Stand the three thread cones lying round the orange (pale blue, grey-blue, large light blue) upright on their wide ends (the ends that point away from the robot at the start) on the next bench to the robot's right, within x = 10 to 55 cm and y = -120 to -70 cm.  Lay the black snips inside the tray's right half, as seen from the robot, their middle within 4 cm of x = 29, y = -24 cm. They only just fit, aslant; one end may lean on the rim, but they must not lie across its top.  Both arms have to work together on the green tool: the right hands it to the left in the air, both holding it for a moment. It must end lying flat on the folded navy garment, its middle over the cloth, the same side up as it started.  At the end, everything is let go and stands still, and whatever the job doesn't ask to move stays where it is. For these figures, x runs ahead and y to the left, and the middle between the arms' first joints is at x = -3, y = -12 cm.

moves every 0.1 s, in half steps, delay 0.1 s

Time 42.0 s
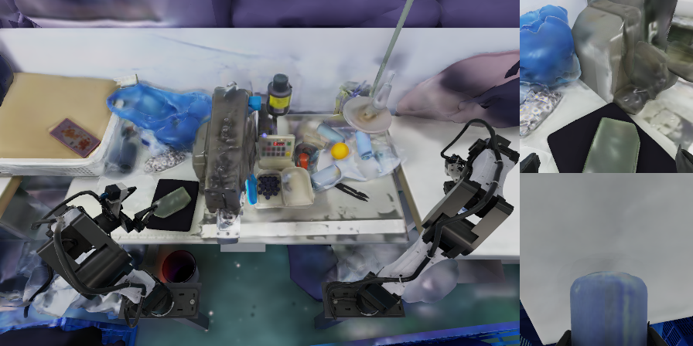C558 R648706345524596489597477509045 L414696351563523574576500436091

R573486483474476495490
R577484478470474497490
R566484485476478495490
R574488478474476495490
R576486475467472497490
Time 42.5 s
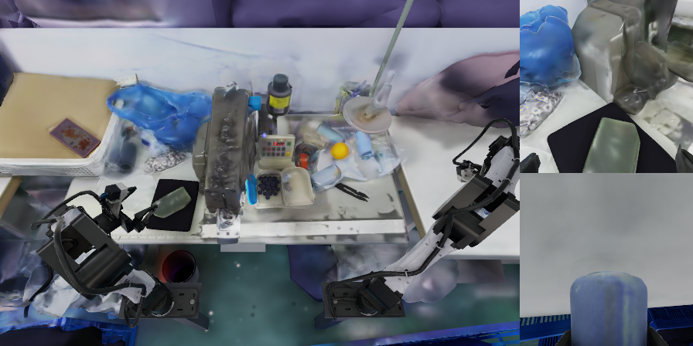C558 R661706340525593475595481524045 L414696351563523574576500436091

R566488482474476498490
R567496478471476498490
R566494475467474500490
R556492485474478498490
R552502481470478500490
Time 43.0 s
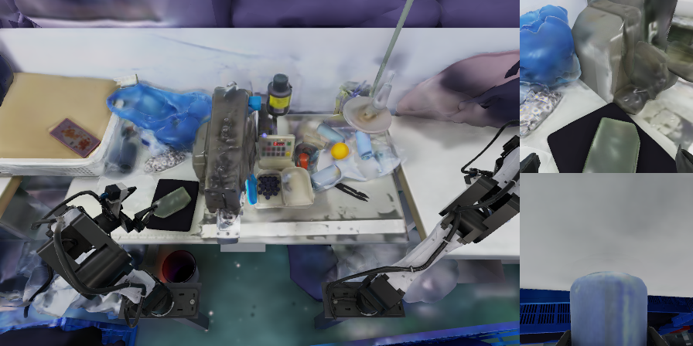C558 R673707335527588461591489539045 L414696351563523574576500436091

R546504485467478500490
R543502490471480498490
R532510491478484499490
R522508494484488498490
R517508498488492499490
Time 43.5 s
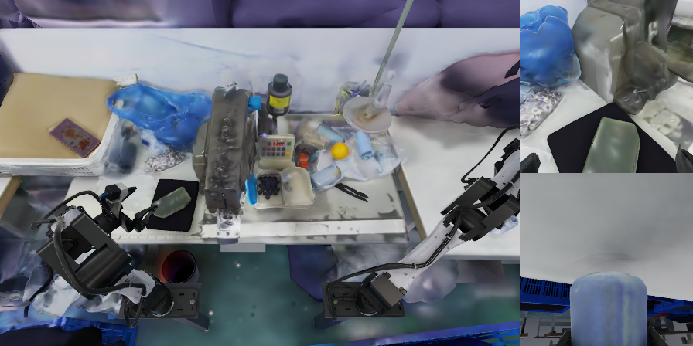C558 R679710332530581450587499549045 L414696351563523574576500436091

R514512498488492499490
R514516501491494498490
R512512501491494498490
R509516502493494500490
R509518502493494500490
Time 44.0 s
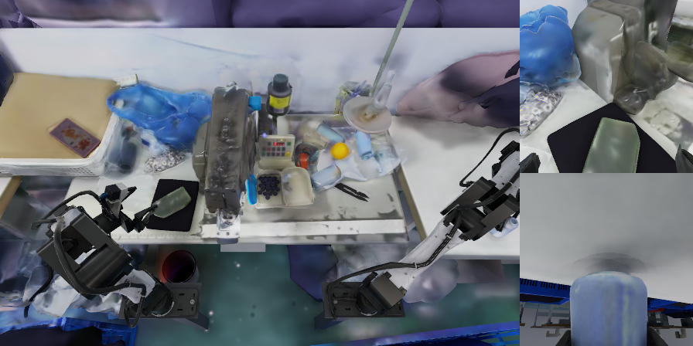C558 R680712331531579446586501551045 L414696351563523574576500436091

R504514501493494500490
R503510500493494502490
R502506501494494501490
R503504502494496501490
R503504502494496501490
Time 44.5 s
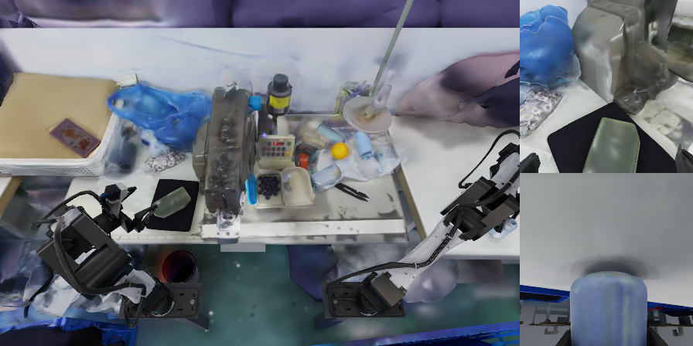C558 R680714331531578446585502552045 L414696351563523574576500436091

R506502505
R505500506
R504500505
hold
hold
